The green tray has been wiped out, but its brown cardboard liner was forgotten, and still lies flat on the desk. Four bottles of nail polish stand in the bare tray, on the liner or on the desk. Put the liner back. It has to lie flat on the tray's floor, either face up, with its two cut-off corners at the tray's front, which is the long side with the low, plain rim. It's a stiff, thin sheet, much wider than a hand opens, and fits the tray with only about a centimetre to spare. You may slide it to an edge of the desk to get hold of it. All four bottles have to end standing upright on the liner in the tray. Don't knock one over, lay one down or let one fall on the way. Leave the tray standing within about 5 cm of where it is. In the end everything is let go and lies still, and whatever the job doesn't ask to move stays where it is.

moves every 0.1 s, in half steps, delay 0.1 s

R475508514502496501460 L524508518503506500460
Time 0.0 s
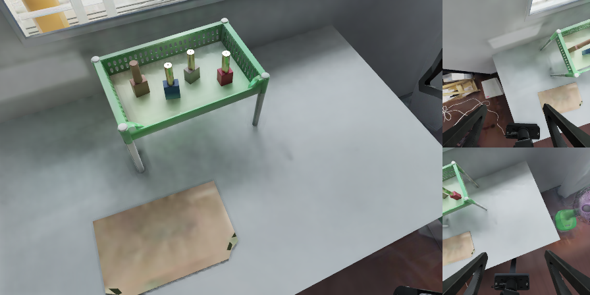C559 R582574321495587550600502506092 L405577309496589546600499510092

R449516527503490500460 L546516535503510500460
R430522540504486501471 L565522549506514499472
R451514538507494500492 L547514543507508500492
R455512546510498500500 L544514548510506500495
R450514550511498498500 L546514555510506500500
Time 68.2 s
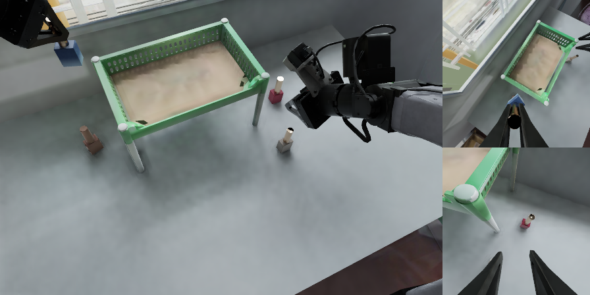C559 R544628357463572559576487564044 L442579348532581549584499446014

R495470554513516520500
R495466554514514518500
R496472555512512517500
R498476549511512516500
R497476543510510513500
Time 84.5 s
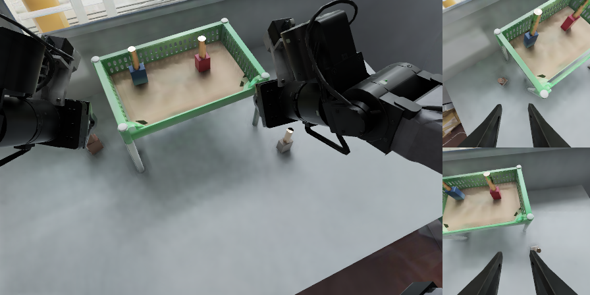C559 R526604337476573565595503532045 L445605324509581559599500485044

R555550464490518493500 L455508476507480500500
R557572478488520493500 L453530482506478499500
R564596481486522492500 L446550479504474501500
R550566493492518494500 L457528490507478500500
R542556507498516499500 L476518522513480500500
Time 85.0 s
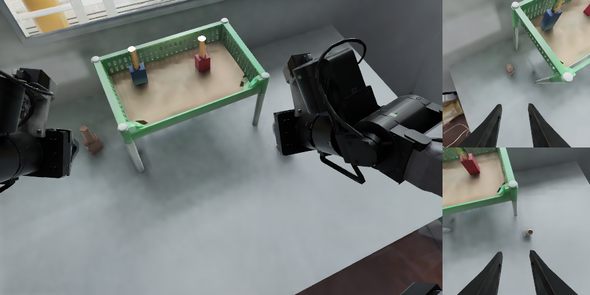C559 R535615330486579560598501522045 L437612316502581559600501495044

R537556518502516501500 L485522549516482499500
R543574520498518499500 L488538559513480500500
R535570517497514498500 L489540552507482500500
R520550513498510499500 L490530550510484500500
R511532508500506500500 L489520547510486500500
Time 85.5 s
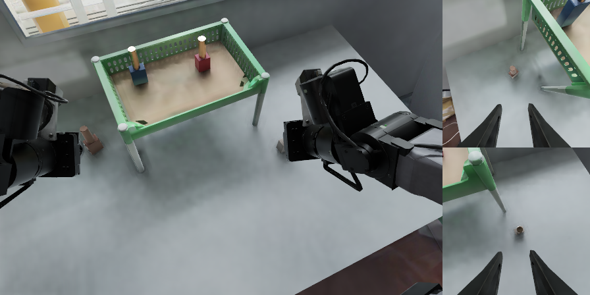C559 R541624332491580559599501514045 L436620322498580560600501502044

R509522504 L489520544510486500500
R510522503 L488520536507486500500
R513526500 L487516530507488500500
R512526497495504496500 L487512528506488502500
R511524496495502496500 L486512525506490502500
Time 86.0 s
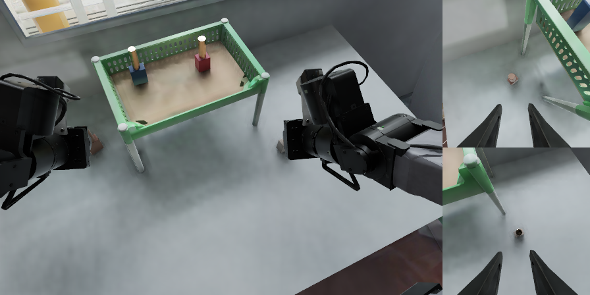C559 R542625333491579561599502512045 L437624327496578562600500506044

R507516498 L486514522504490501500
R504506501 L486514522504490501500
L486514519503490502500
L485510516503490502500
L484506511503492502500
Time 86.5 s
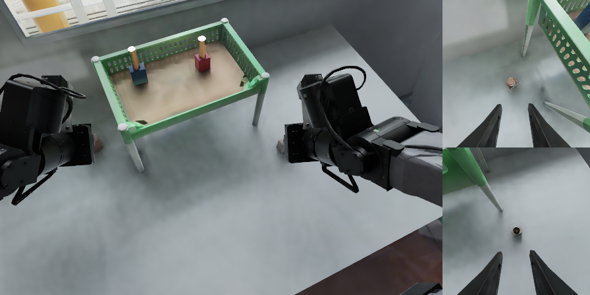C559 R543628332493580559599501511045 L437626330495577563600499508044

L486504509503492502500
L485504506500492503500
L485504506500492503500
L486504505500494503500
L492500504
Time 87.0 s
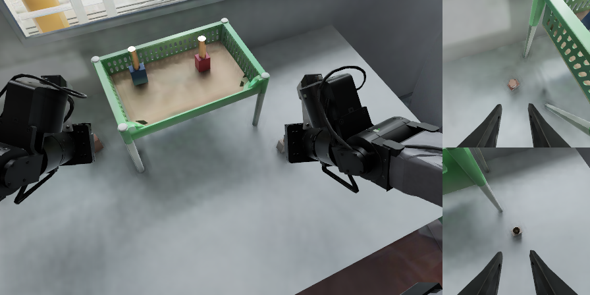C559 R543628332493580559599501511045 L436627331493577564599500511044

L496498502
hold
hold
hold
R497518518 L498520516
R494534531 L495536529
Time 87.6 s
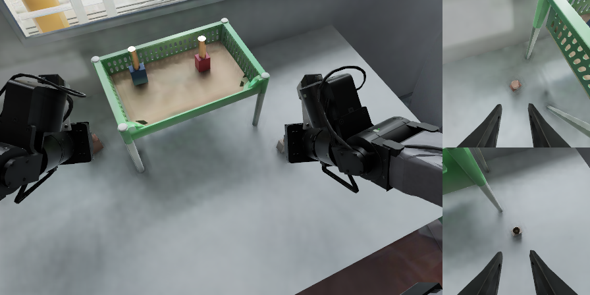C559 R543628333493580559599501511045 L435627332492576564599501512044

R494542541 L493546535
R492526534 L499530527
R489512532508496503500 L505518526504506498500
R487508530508496503500 L508512526504506498500
R488512529506496502500 L508518523501508498500
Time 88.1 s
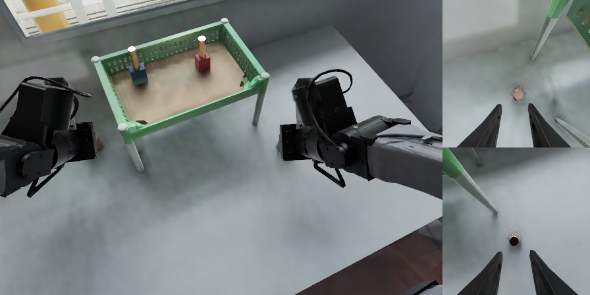C559 R543636338495581558600499510045 L433634336489577563599501515044

R489514524 L509516522501508498500
R490506523505496504500 L510510520502508497500
R490500520505496504500 L511504518504510498500
R490500520505496504500 L511504518502510497500
R488502519505496504500 L514506518501510498500
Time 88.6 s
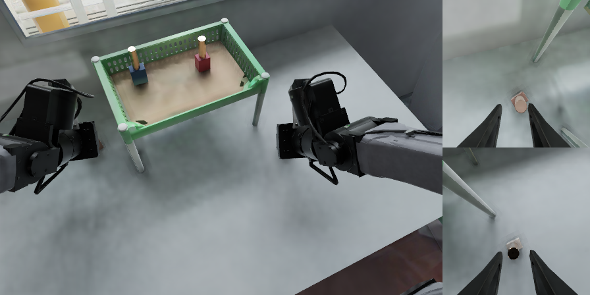C559 R543639340496581559600499509045 L432638339488577563599501517044

R488504519502496504500 L514510518500510497500
R490500517502496504500 L515504516501510498500
R489496514502496504500 L515494514502510497500
R488490513505494504500 L515488514502510497500
R486486512506494505500 L514490511502510497500
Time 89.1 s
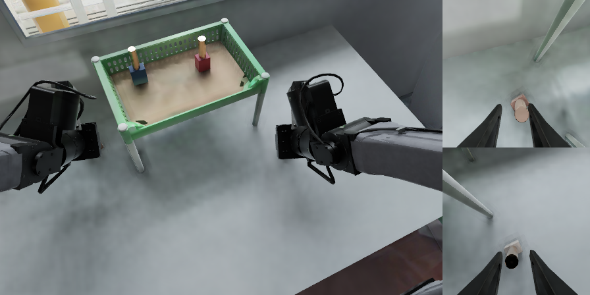C559 R543642341496581558600498509045 L431640340488577563599502517044

R486486512504494505500 L514490511502510497500
R488490509504494505500 L514490511501510498500
R488490509502496504500 L513490510501510498500
R491492506 L510490510501506498500
R493494502 L507492508
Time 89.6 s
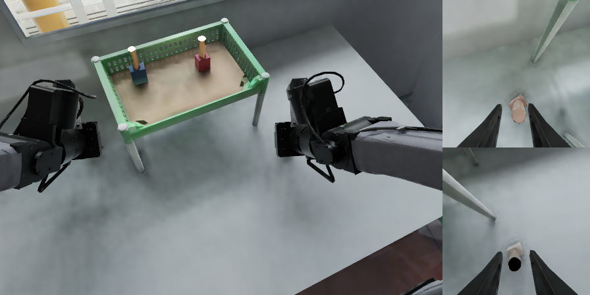C559 R542641343494580559599500510045 L432640341490577563599501514044

R496500499 L503496502
R498502496
L500504497
L500504497
L500504497
L500504497
L500504497
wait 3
R501502498500500500462 L500502497500500500463
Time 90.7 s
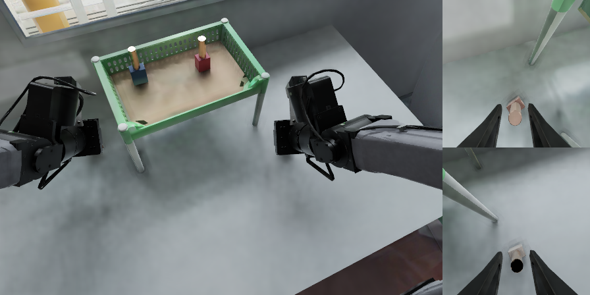C559 R541640343493580560599500511045 L433639342492576564599500512044

R501502498500500500462 L500502497500500500463
R501502498500500500480 L500502497500500500481
R501502498500500500493 L500502497500500500491
R501502498500500500493 L500502497500500500491
R501502498500500500493 L500502497500500500491
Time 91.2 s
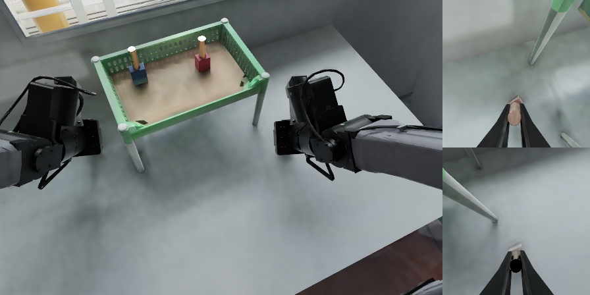C559 R541640343493580560599500511015 L433639342492576564599500512017

R497458500500496500490 L501456498500504500490
R494414501500492500490 L501412498500508500490
R488372506500486500490 L501368498500516500490
R482338511503482502490 L499334502506522499490
R481336508502478501490 L497330498504526501490
R486354495497476498490 L498348486499528502490
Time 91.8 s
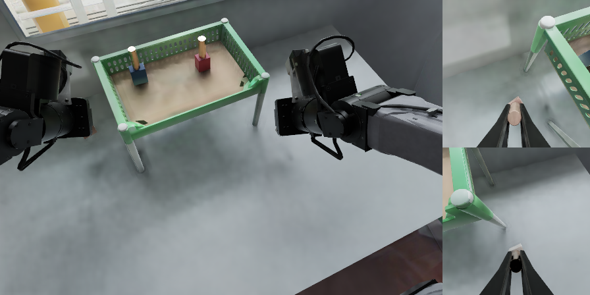C559 R538622347489578561599501517015 L433621344496575565600500506017

R487370488491476496490 L504362478493532502490
R484372485489476494490 L508366476493532502490
R466388499491474496490 L542380481493536502490
R446416512489472494490 L574396485496538502490
R432472517484474491490 L596446490493536502490
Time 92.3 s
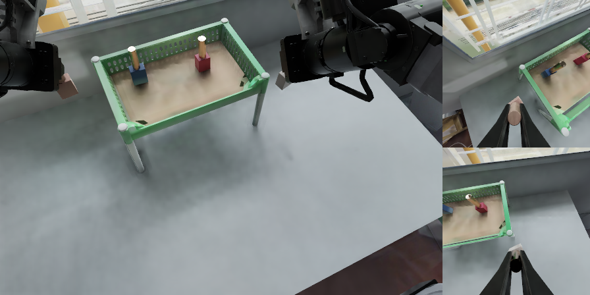C559 R533592352480575563596501529015 L435592346506574567600500491017

R426506515482474491490 L608492494490532503490
R425514513485476494490 L604516496489526502490
R431516518491480496490 L596516502493522502490
R432514524494482498490 L593504510500520500490
R436518522496484499490 L585498514504516498490
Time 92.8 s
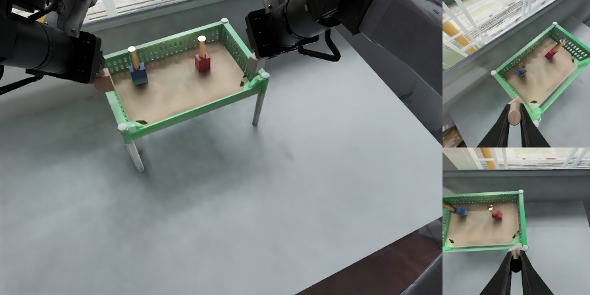C559 R519591358474579556591500542015 L454591346517578560596500472017

R442532521496484499490 L572516514504514498490
R450542517498486499490 L558528516507512498490
R463534512500488500490 L541522516510508497490
R469530514503490502490 L531528516511506496490
R475532514505492504490 L525532514508506496490
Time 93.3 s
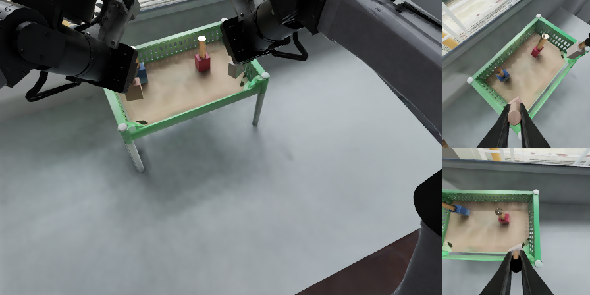C559 R510598362472581551588500548015 L465597346522579557593500463017

R477534510503492502490 L522528514508504496490
R478536509500494503490 L522522514508504496490
R480528510502494504490 L523518512509506494490
R481528508502494504490 L522518511509506494490
R482530507503494502490 L520518510508506496490
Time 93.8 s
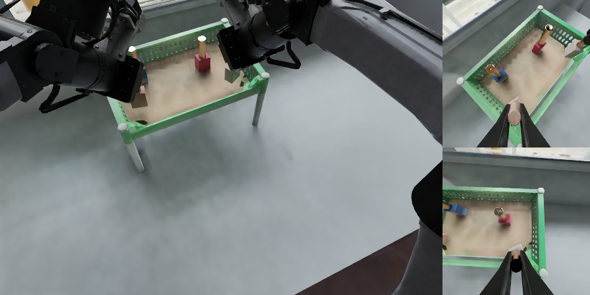C559 R509603362471581551587500550015 L466603347522579557593500463017

R484526508503494502490 L520514510508506496490
R484520508503496502490 L520510510508506496490
R485518506503496502490 L520512507508506496490
R485518506503496502490 L520514507507506498490
R488518503 L518510506507506498490
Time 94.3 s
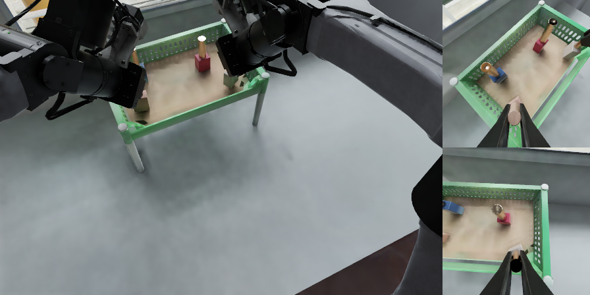C559 R509607363471581551586500550015 L466607347523579557593500463017

R488512503 L520502507507506498490
R486506505 L518502506507506498490
R488506503 L518504503505506496490
R488506503 L518504503505506496490
R488506503 L518504503504506498490
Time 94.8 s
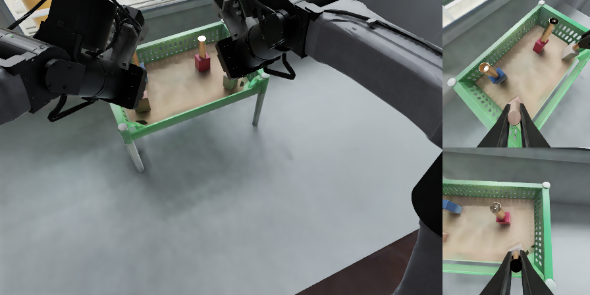C559 R508608363470581551586500551015 L466607348523578558593500463017

R489506502 L514502501503506500490
R492506501 L510502500
R496508502 L504502501
R499506502 L500502500
hold
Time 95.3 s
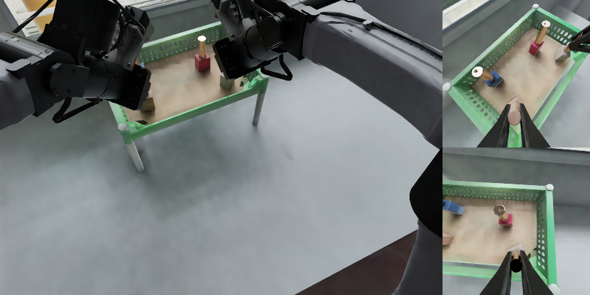C559 R507608363469580551585500552015 L468607348525577559592500460017

hold
hold
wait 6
R501502498499500502532 L498502499500500500530
R501502498499500502532 L498502499500500500530
R501502498500500500523 L498502499500500500521
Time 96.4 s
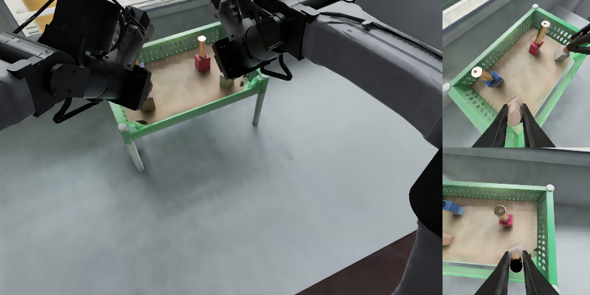C559 R507608363468580551585500552033 L468608348526577559592500460034

hold
L500496503
R503496500 L500496503
R512468484 L490470483
R521440468 L483446462
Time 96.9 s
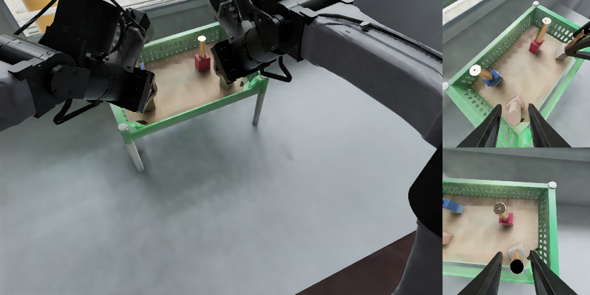C559 R507610363469580550585500552045 L468608348525577558592500460045

R527408458 L479416452
R533380450 L475392444
R531356453 L477376450
R529344459 L480370457
R525382464 L482408464
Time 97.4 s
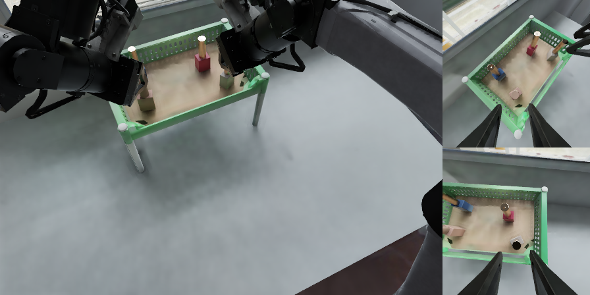C559 R509598360468580551585500552045 L466595343526576560592500460045

R525428464 L484448465
R524466465495500496500 L485478466493500502500
R520472470 L489482474
R515468476 L492476481
R512462481 L494472485
